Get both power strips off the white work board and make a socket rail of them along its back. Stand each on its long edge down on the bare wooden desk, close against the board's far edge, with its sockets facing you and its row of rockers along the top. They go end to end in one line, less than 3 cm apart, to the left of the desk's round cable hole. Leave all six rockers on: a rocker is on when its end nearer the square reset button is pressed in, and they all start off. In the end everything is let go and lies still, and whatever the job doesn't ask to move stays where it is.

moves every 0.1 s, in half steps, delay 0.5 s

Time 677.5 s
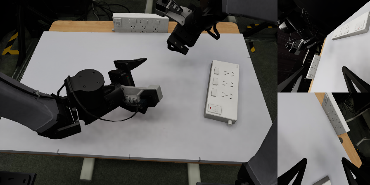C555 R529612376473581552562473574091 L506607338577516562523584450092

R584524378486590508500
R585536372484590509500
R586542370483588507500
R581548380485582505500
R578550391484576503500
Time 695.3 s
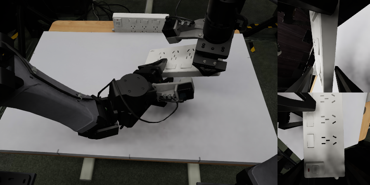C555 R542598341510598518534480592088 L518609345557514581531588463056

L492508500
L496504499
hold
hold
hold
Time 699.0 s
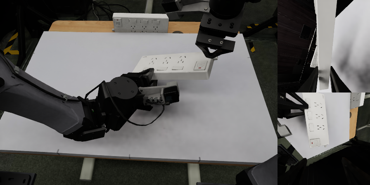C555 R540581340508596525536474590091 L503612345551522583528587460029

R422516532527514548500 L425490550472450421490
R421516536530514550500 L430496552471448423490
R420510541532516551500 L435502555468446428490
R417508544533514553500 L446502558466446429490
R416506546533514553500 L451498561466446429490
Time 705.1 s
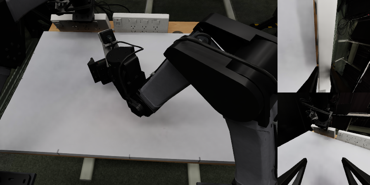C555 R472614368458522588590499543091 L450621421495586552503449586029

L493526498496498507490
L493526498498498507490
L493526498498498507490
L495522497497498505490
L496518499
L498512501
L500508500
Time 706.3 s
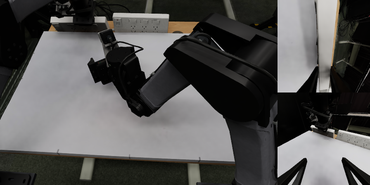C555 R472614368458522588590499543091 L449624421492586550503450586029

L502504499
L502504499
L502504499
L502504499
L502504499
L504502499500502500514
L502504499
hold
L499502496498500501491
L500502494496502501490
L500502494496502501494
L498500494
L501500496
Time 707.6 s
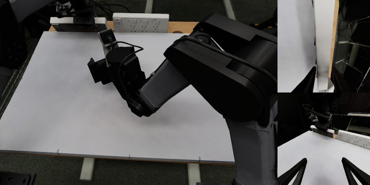C555 R472614368458522588590499543091 L449624421492585551503449586041

L501500496
L501498502500500500500
L498494509
L500492515504500501500
L501492518506500500500
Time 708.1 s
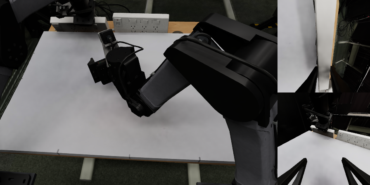C555 R472614368458522588590499543091 L449624421492585551503449586032

L501494516509500502505
L500494521511500501505
L501492525513500500505
L500494527513500502500
L500496527515500502507
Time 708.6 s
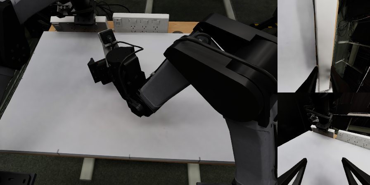C555 R472614368458522588590499543091 L450625422492585551503449586032

L498496528515500502506
L498496528515500502513
L495490526516500504511
L494490523513500502506
L493492517511498503500
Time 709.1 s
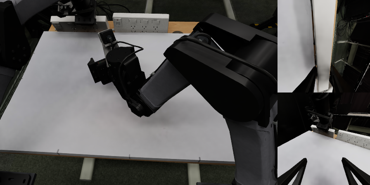C555 R472614368458522588590499543091 L450625424493584554503446584041

L492490515509498503500
L491488513509498503500
L491486513509498503500
L493488512509498503500
L493484511509498502500
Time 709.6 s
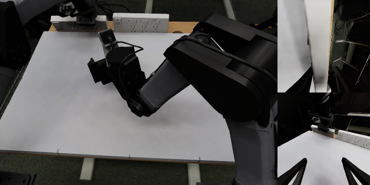C555 R472614368458522588590499543091 L451625426494582557503443582054

L495482510506500500500
L498480507
L497478505
L497480505
L497480505
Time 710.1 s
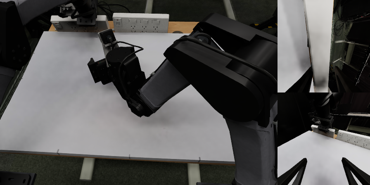C555 R472614368458522588590499543091 L450627427493581558504442581054

L497482503
L499482502
L499482502
L501482502
L502484501
L502488501
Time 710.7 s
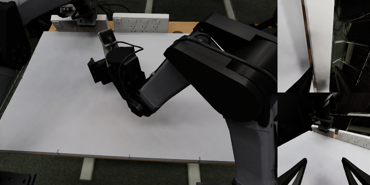C555 R472614368458522588590499543091 L450627428492580559504441581054

L502492499
L502496499
hold
hold
hold
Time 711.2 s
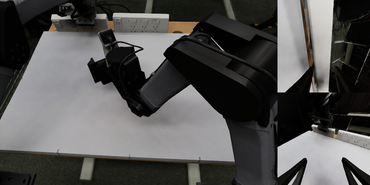C555 R472614368458522588590499543091 L450625428493580560504440580054

hold
L502502499500500500488
L502502499500500500488
L502502499500500500493
hold
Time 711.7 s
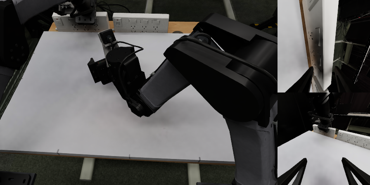C555 R472614368458522588590499543091 L450624428493579560504440580054

hold
hold
L500500500498498499500
L498500499495496497500
L498500492491496498494
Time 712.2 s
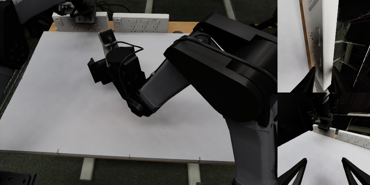C555 R472614368458522588590499543091 L450624428493579560504440580043

L494520481483496499494
L492540473475496501495
L492554467473498502500
L493572469471498502500
L490592467470498503500
L494588475473498502500
L496584478477498501500
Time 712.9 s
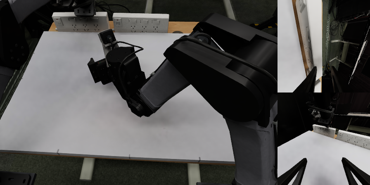C555 R472614368458522588590499543091 L450614430494577564502436577036

L497582482477498501500
L497582482479498500500
L497576484482498501500
L495556485486500502500
L495534491490500501500
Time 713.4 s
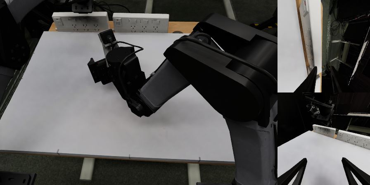C555 R472614368458522588590499543091 L450613428493579561502439579035

L496520495
L498508499
hold
hold
L501496502
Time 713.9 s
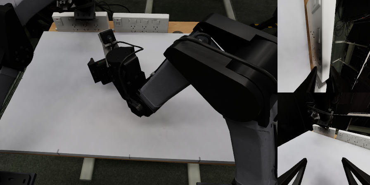C555 R472614368458522588590499543091 L450622426493583555502445584035

hold
hold
L501496504504500501511
L502494506504500501511
L500500515509500502512
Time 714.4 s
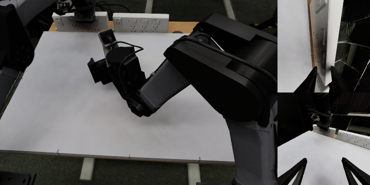C555 R472614368458522588590499543091 L449623426493584554501446584035

L501504525513500502507
L500512529515500502500
L500512534515500502500
L499514525511500503500
L496516516507500504500
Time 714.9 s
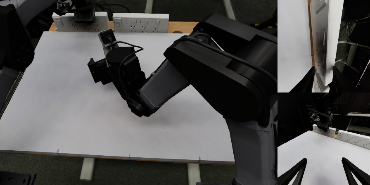C555 R472614368458522588590499543091 L449623425493584553501446584049

L498506509507500504490
L499498504507500504490
L498492494501500504490
L497488482495500506495
L494484475491500505492
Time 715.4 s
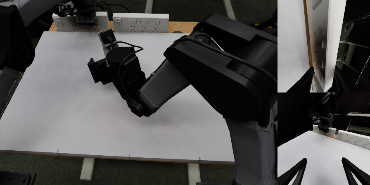C555 R472614368458522588590499543091 L450627428493583556501444583052

L495480470489502505492
L498482471491502505494
L497486478493500504500
L498486480493500504500
L498486480495500504500
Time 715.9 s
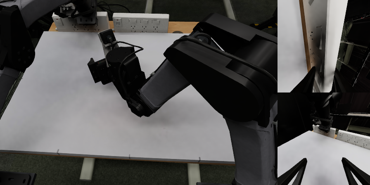C555 R472614368458522588590499543091 L450627429494581558500442581041

L499488484
L500490487
L500490487
L501488489
L500486494
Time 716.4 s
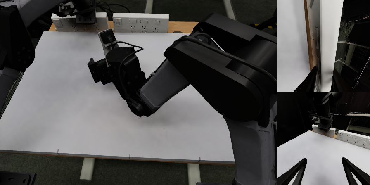C555 R472614368458522588590499543091 L449626427493583555501445583036

L501476502
L502470508508500498500
L500500500500500500500
L500500500
L500504500
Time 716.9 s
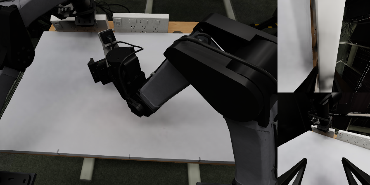C555 R472614368458522588590499543091 L448629425491586551501449586035

hold
L501500502
L501494504502500499500
L502490506
L503484510
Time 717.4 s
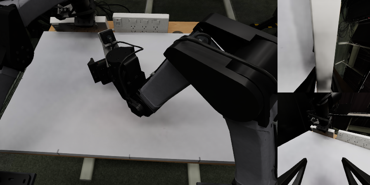C555 R472614368458522588590499543091 L448628424491586551501449586035

L503480511506500498500
L506478513508500498500
L505492511506500498500
L503492511506500498500
L503492511506500498500
L503492511
L503492511506500498500
L503492511506500498500
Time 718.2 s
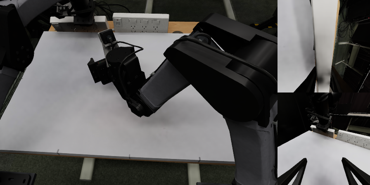C555 R472614368458522588590499543091 L448626424491586551501449586035

L503492511
L503492511
L503492511
L503492511
L505492509
L505494509
L502496508
L501498504
hold
L499510496
L496510495
L496510495
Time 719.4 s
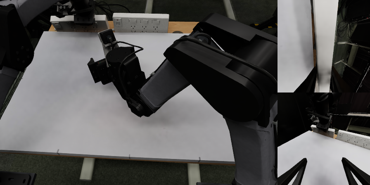C555 R472614368458522588590499543091 L448625425492585553501447585035

L496512495
L497512497
L497512497496500501465
L499512496496500501465
L499512496496500501469
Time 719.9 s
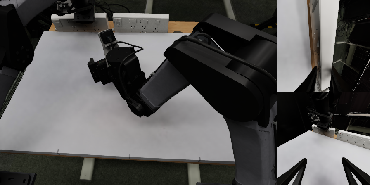C555 R472614368458522588590499543091 L449624426493584554501446584035

L499512496496500501469
L499512496496500501469
L499512496
L499512496
L499512496
L499512496
L499512496
L499510498
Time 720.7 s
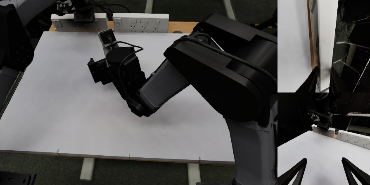C555 R472614368458522588590499543091 L449624426492584554501446584032

L499510498
L499510498
L499510496
L499510496
L499510496
L499510496
L499510496
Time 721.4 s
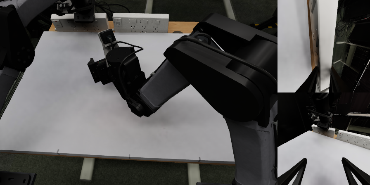C555 R472614368458522588590499543091 L449624426492584554501446584032

L498506494
L497504490495502504490
L496502487494504502490
L497500484492506502490
L497502482492508502490
L499504477492510502490
L501506477490512503490
L501510477490512503490
L501510477488510502490
L501510477488510502490
L501510477488510502490
L503510476488510502490
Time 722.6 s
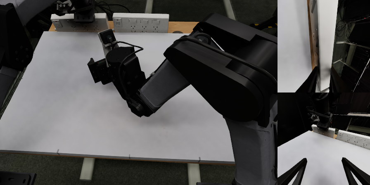C555 R472614368458522588590499543091 L449624426493583555501445584032

L503510476488510502490
L503510476488510502490
L501510477488510502490
L500510479490508503490
L501510481490506501490
L502510485492504500490
L500510487492502500490
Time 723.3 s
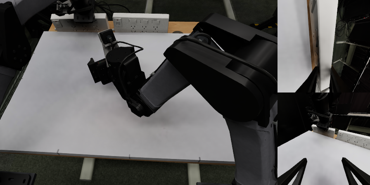C555 R472614368458522588590499543091 L449624426493583555502445584032

L500510487494502500490
L501508489494502500490
L501510489494502500490
L500508492
L500508492
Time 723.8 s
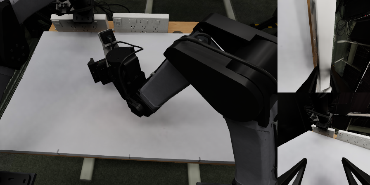C555 R472614368458522588590499543091 L449624425493584554505446584031

L500508492
L500508492
L500510492
L500508492
L500508492
L500508492
L500508492
L500508492
L498500492
L496494493497500503490
L498488492494500502490
L498484492
L497486497496496501490
L499488504502496501472
L498494507504496501472
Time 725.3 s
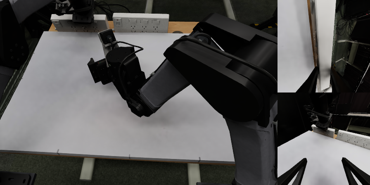C555 R472614368458522588590499543091 L449624424494585553507448585031

L498500507504496501472
L496504507504494501490
L496510507504494501490
L496510507504494501490
L496510507504494501490
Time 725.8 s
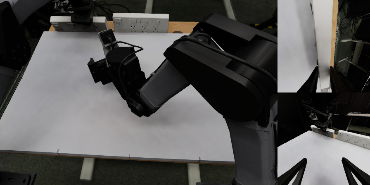C555 R472614368458522588590499543091 L448623421494588548509453588029

L494510508502494501490
L495510510502494501490
L495508510502494501490
L497508509502494501490
L497508509502494501490
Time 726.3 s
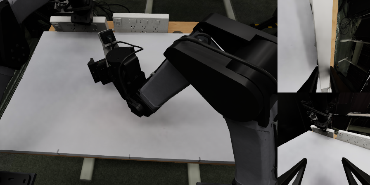C555 R472614368458522588590499543091 L448623421494587548509452588029

L497508509502494501490
L498508509
L498508507
L498508507
L498508507
L498508507
L496508507
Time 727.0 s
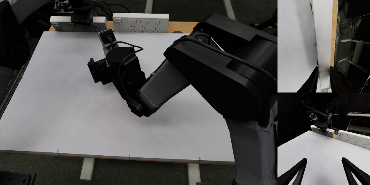C555 R472614368458522588590499543091 L448623421494588548509453588029

L496508507504496499519
L498508507504496499519
L500508506504496499517
L506482521513496496500
L509456531519496494500
L508448533521498494500
L509452537523498493500
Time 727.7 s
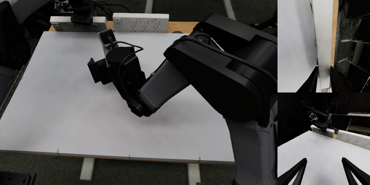C555 R472614368458522588590499543091 L448627419493589544509457590046

L508458541525498494500
L508462535522498496500
L505466532520498496500
L501466531520498498500
L502468533520500498500
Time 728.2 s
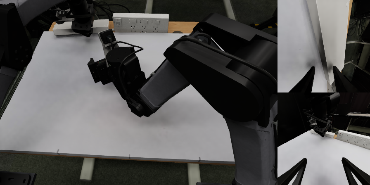C555 R472614368458522588590499543091 L447631418492591541509459591047

L501468531520500498500
L500462529518500499500
L501460525516500499500
L500458521516500499500
L500458521515500500500
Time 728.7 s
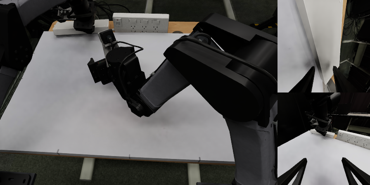C555 R472614368458522588590499543091 L448632421494589546508455589047

L499458519515500500500
L499456519515500500500
L501456518515500500500
L500460515513500500500
L501468510509500502500
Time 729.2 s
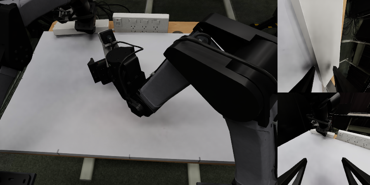C555 R472614368458522588590499543091 L449633422494588548507453588047

L499484504
hold
L499506498
L501506498
L501506498
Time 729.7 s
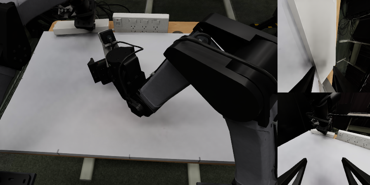C555 R472614368458522588590499543091 L449627425494585553506447585047

L499506498
L499506498
L499506498
L501506498
L501504498
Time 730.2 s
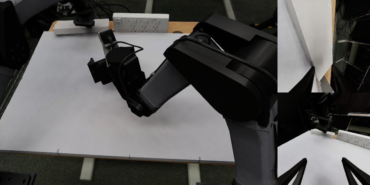C555 R472614368458522588590499543091 L449626425494584554507447584047

L499504498
L496480493499504502500
L494456487500510506500
L482440489502532520508
L469424493504552534508
L457436503505566544520
L446464514505574551516
L440498524504576555530
L445518531505578557523
L455520539509580556512
L462510547512582555500
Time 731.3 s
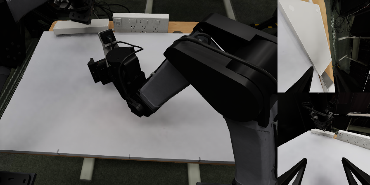C555 R472614368458522588590499543091 L447617425494582557531447579062

L464510555515582556500
L464516559515580556500
L467534562512574553500
L471554563509566550500
L482570560505550536500
